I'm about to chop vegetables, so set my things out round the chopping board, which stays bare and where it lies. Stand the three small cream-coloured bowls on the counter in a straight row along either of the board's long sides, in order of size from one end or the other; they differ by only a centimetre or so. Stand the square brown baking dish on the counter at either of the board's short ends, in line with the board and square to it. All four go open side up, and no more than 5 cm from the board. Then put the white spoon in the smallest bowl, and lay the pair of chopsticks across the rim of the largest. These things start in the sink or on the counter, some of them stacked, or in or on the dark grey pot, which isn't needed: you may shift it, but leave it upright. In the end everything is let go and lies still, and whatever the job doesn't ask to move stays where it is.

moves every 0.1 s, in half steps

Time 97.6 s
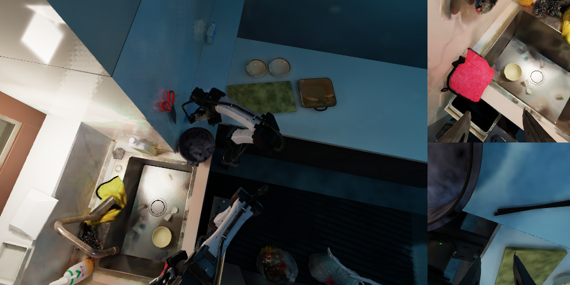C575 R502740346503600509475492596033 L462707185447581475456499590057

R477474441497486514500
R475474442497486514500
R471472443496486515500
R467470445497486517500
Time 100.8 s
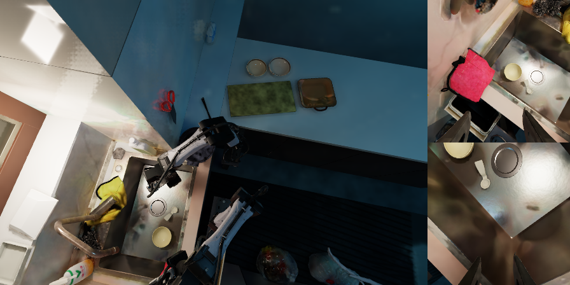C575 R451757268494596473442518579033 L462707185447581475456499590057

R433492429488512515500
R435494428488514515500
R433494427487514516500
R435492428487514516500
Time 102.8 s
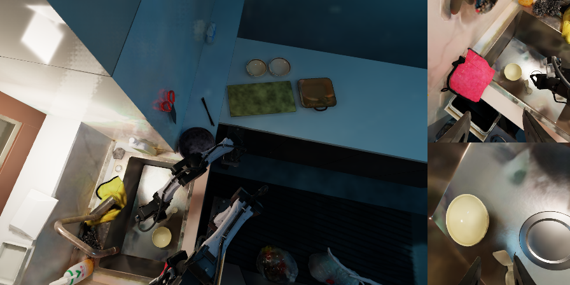C575 R425799221478585453457535583033 L462707185447581475456499590057

R459496446488514515500
R458488449490514517500
R461484456491512516500
R463480460493512514500
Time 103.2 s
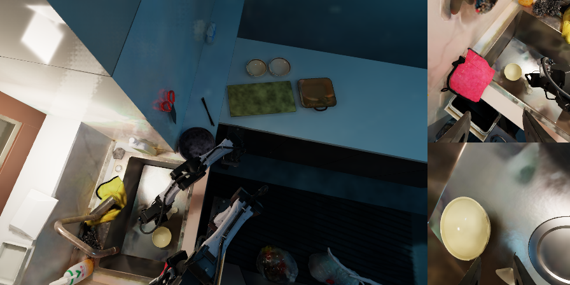C575 R425805216477584451459538583033 L462707185447581475456499590057

R462474465494510516500
R461468468494510516500
R461466468494510516500
R461464468493510519500
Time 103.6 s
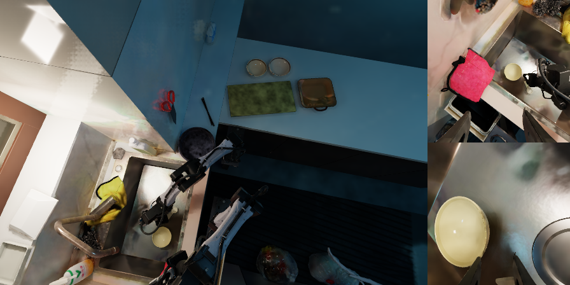C575 R425809215477584450460538583033 L462707185447581475456499590057

R463466470495510518500
R465470470496508515500
R467472472496508515500
R463464474496508515500
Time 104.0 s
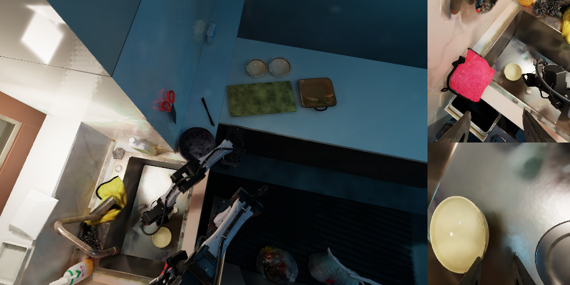C575 R426811214477584450460538583033 L462707185447581475456499590057

R463456474494508516500
R460450474494508516500
R460450474494508516500
R460450474494508516500
R462450475494508516500
R462452475494508516500
R462452475494508516500
R462452475494508516500
R462452475494508516500
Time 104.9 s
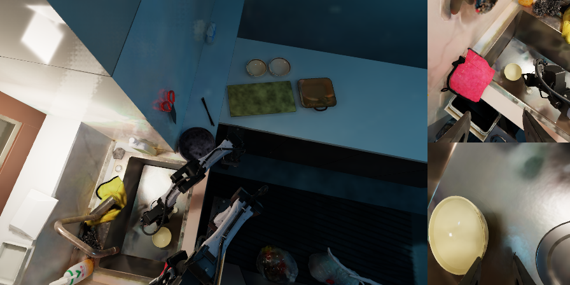C575 R426812214477584450460538583033 L462707185447581475456499590057

R463452474496508515500
R469458480497508514500
R479470487497506509500
R486476493499504506500
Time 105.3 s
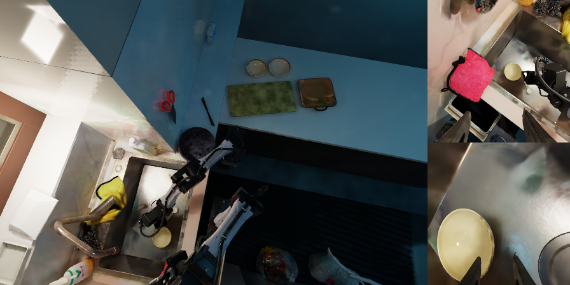C575 R423809211472582450460538583033 L462707185447581475456499590057

R487478495499504506500
R487478495499504506500
R487478495499504506500
R487478495499502506500
R487478495
R488478493
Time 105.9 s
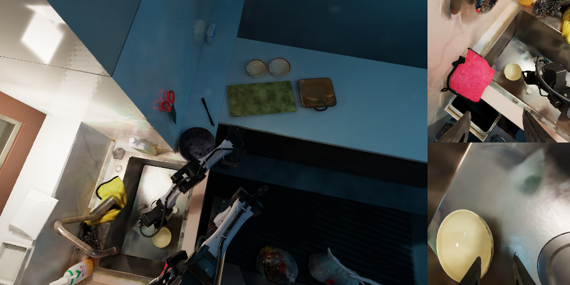C575 R422809212471582450460537584033 L462707185447581475456499590057

R488478493
R488478493
R488478493
R488478493
R490478492
R493482493
R495484496
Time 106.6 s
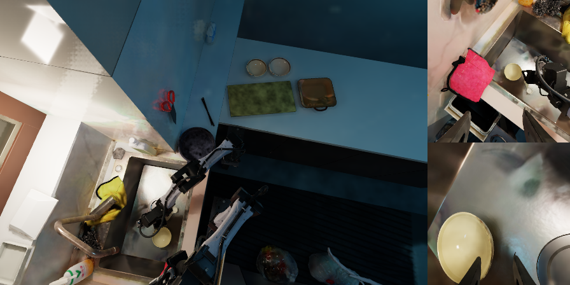C575 R422808211470581450460537584033 L462707185447581475456499590057

R497484495
R495488486
R494492477
R497500471
R506524477
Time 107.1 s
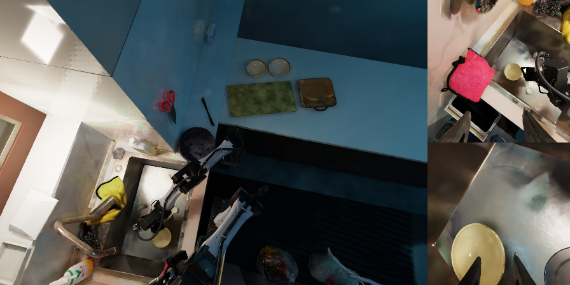C575 R419803206467578447458538583033 L462707185447581475456499590057

R516552492506502494500
R520566501507502493500
R517562503506502494500
R513554498504502495500
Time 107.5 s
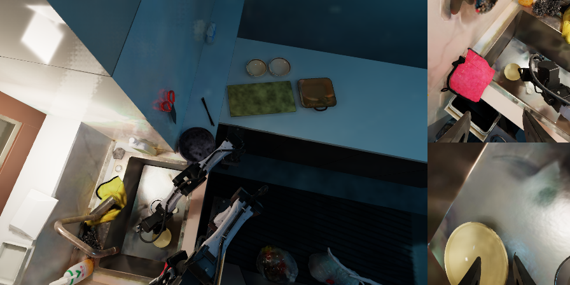C575 R421808205468580449459537583033 L462707185447581475456499590057

R509546496
R509544496
R510536500
R508530502
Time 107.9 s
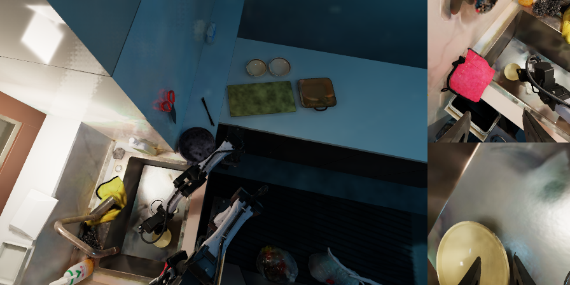C575 R422813204468580449459537583033 L462707185447581475456499590057

R505522504
R504520502
R505520504501500497467
R505520504501500497467
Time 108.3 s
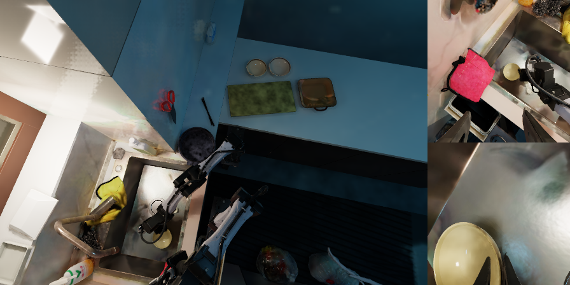C575 R421813204468580449460537584009 L462707185447581475456499590057

R508522504502500496488
R505518504
R504514502
R504514502
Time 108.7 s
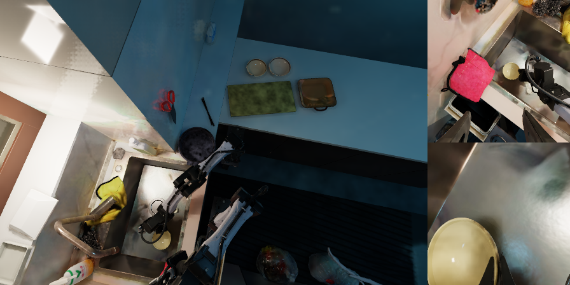C575 R421813204468580449460537584005 L462707185447581475456499590057

R505496504
R505476504
R505448504
R505418504
R503390501
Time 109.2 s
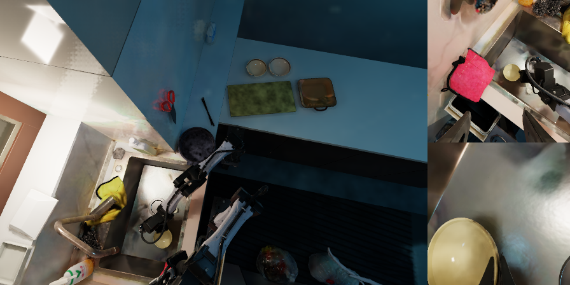C575 R424812206472583453461535585005 L462707185447581475456499590057

R494362492493500504496
R487352485491500508496
R487358485490500510496
R492396488492500506496
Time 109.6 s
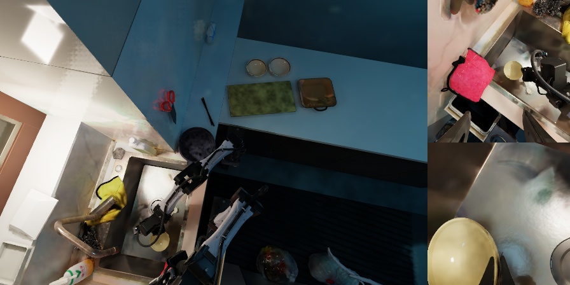C575 R422798205470582452461536585005 L462707185447581475456499590057

R498432494495500503496
R502456499
R501458497
R499458496495500503496
R499458496495500503497
R501458494495500503496
R501458494494498502497
R501458494494498502497
R501458494494498502497
R499458496
R499458496495500503497
R499458496495500503497
R499458496495500503496
R501458494494498502497
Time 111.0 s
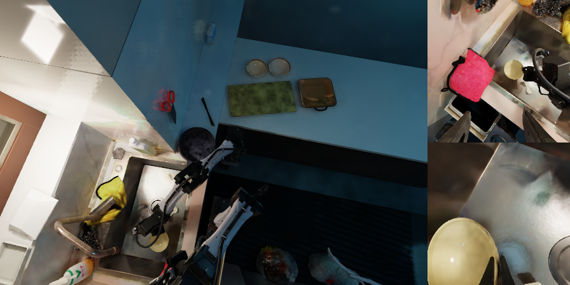C575 R422796205470582452461535585005 L462707185447581475456499590057

R501458494494498502496
R498458494495500503497
R498456494495500503496
R498456494495500503496
R498456494495500503496
R498456494495500503496
R498456494494498502496
R500456493494498502496
R498456494493498504496
R498456494495500503496
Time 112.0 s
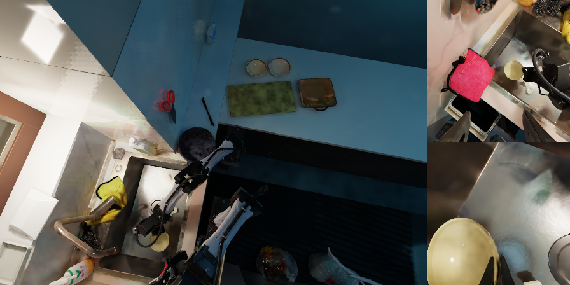C575 R422796205470583452461535585005 L462707185447581475456499590057

R497456492493500504497
R494456492493500504496
R496456491493500504497
R497432502493498504496
R498410516495496503497
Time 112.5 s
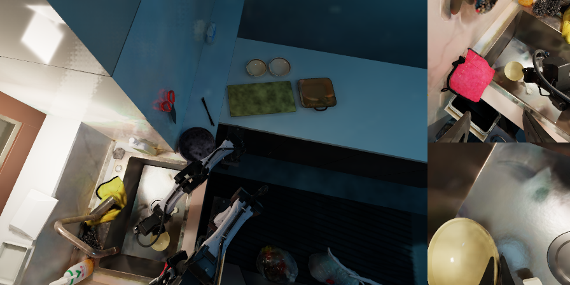C575 R424795206471583453461535586005 L462707185447581475456499590057

R500380532495494503496
R498358543493492504497
R501354555493492504497
R500360565494492502497
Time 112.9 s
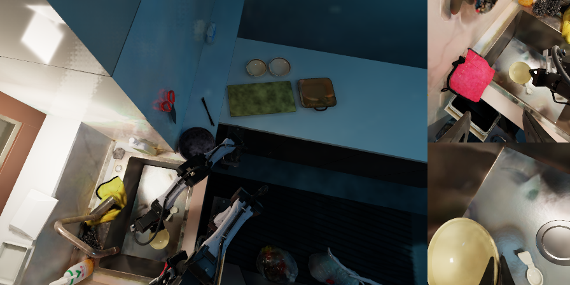C575 R425778213472584453460534585005 L462707185447581475456499590057

R511374570496490501497
R519384571496490501497
R528392573496490501496
R530392574496490501497
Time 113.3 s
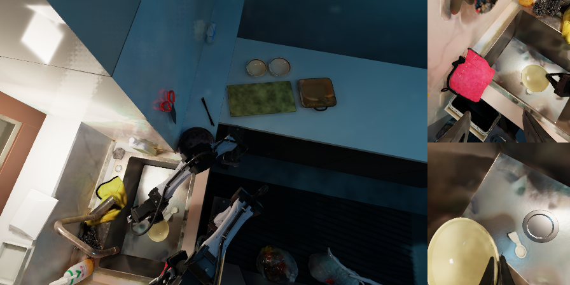C575 R428764223473585454459533585005 L462707185447581475456499590057

R534394576496490501496
R537396579494490502497
R542402580494492502497
R546410582496492501496
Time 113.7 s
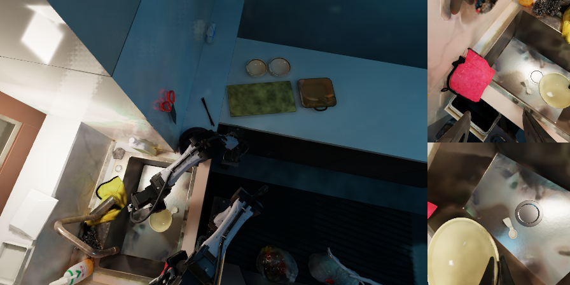C575 R434748237475585454458533584005 L462707185447581475456499590057

R551416582496494501497
R553422582496494501497
R553432578494494499497
R551440572493494500497
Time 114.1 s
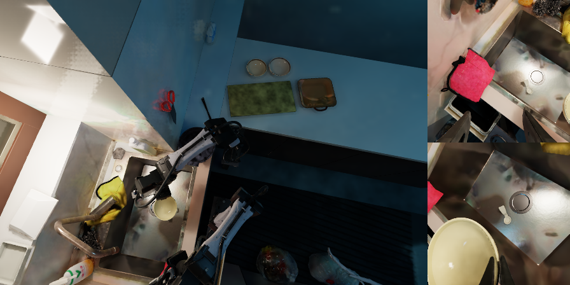C575 R441737249475586455458533585005 L462707185447581475456499590057

R544456557493496500496
R548462557494496499496
R552464559
R547466555496496498497
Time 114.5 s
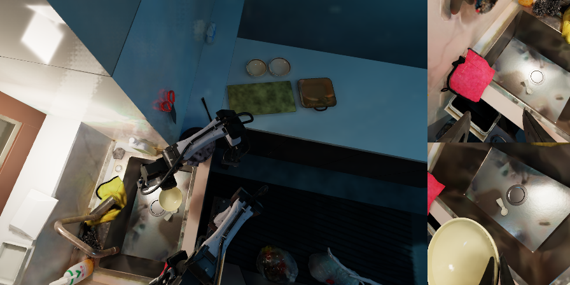C575 R448730261475585455458533585005 L462707185447581475456499590057

R547464555496498501496
R554468558496500501497
R551476555
R551474555494500499497
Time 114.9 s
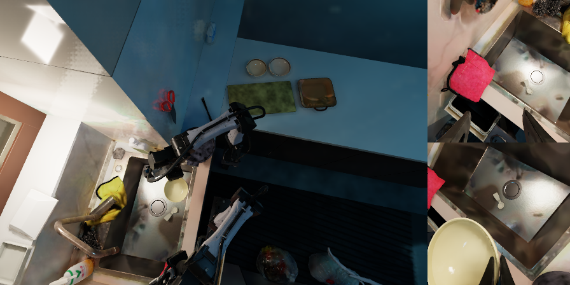C575 R454725269473585455460532586005 L462707185447581475456499590057

R555478557494502499497
R553484549
R553482549494502499496
R556486551496504498496
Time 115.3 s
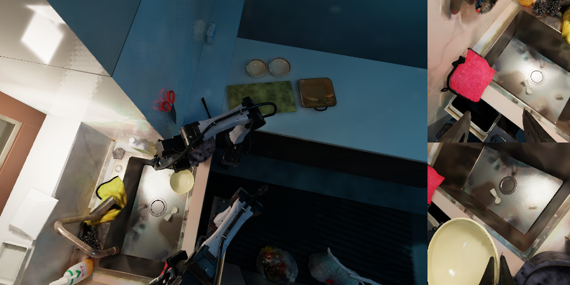C575 R463720279471585456463532587005 L462707185447581475456499590057

R553492546495502496496
R553492546494504499497
R556496551496508498497
R552500545495506496496
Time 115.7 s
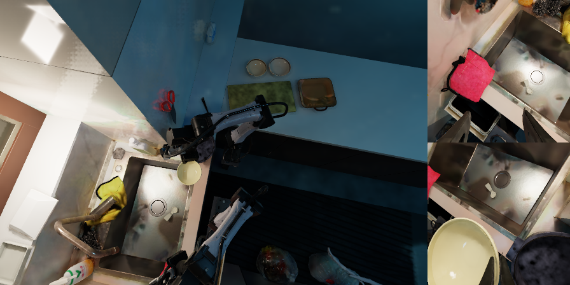C575 R470718287469585458468532589005 L462707185447581475456499590057

R550498548494510499496
R551504555496516498496
R547508545495514496496
R544508547496518498496
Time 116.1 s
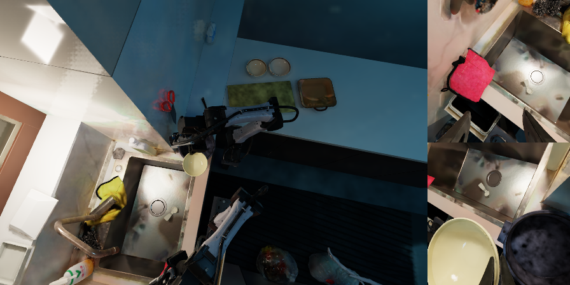C575 R478716298462585462478531592005 L462707185447581475456499590057

R544514555496524498496
R537514540497518495496
R533512538496520498496
R529518543496524498496
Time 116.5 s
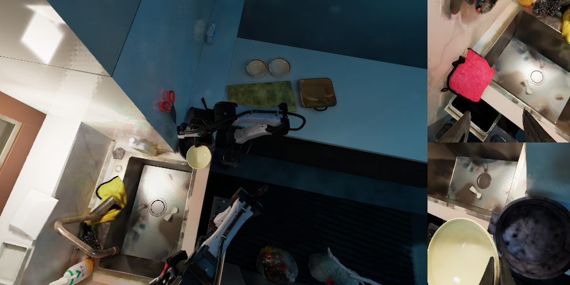C575 R483716305457584468490531595005 L462707185447581475456499590057

R530522552498532497496
R525522551496532498496
R516524552498534497497
R511526553497534495496
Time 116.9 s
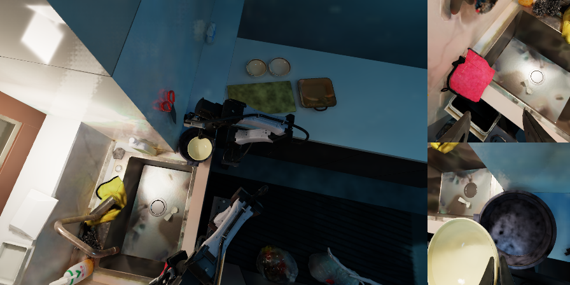C575 R486718315450584478510531595005 L462707185447581475456499590057

R510526554497534495496
R508528558497536495496
R505528557498534497496
R502526559498534497496
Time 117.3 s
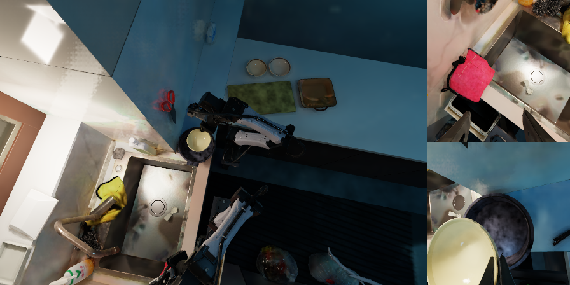C575 R488721326447585492534530589005 L462707185447581475456499590057

R499524566499534498496
R501524572499536498496
R504526577499536498496
R503528580498538497496
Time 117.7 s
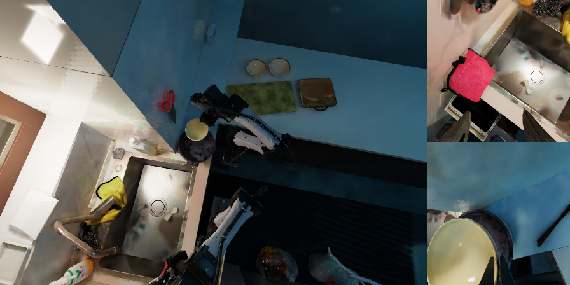C575 R488722338445583506553529579005 L462707185447581475456499590057

R507530582496536498496
R510528583496536498496
R510524554496524498496
R511522553496522498496
